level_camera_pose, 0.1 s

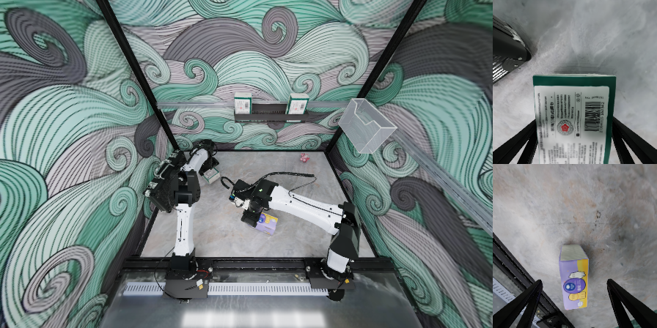R 31 655 264, -8 99 15, 40 -11 91, 93. L -254 753 587, -21 96 21, 69 -1 73, 93. Camera 802, 0 76 65, 100 0 0
R508664316492599515540489591093 L436688397479596521569499573093

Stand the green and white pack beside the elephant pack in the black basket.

R506665318496600508540494591094 L436689397479596520569500573094
